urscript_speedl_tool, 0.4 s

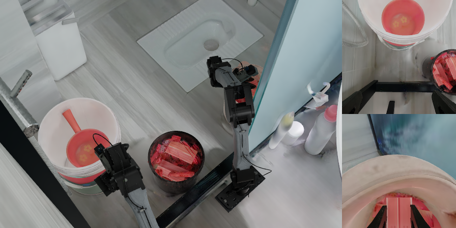R 348 1572 974, 90 40 17, 17 2 -99, 32. L -191 1367 493, -33 87 36, 75 0 67, 92. Camera 1874, 0 89 47, 100 0 0

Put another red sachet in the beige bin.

speedl(in_tool([0.000, -0.002, 0.001, -0.01, 0.00, -0.01]), a=5) # right
rq_move(197) # right
speedl(in_tool([0.000, 0.000, 0.000, 0.00, 0.00, 0.00]), a=5) # left
rq_move(0) # left
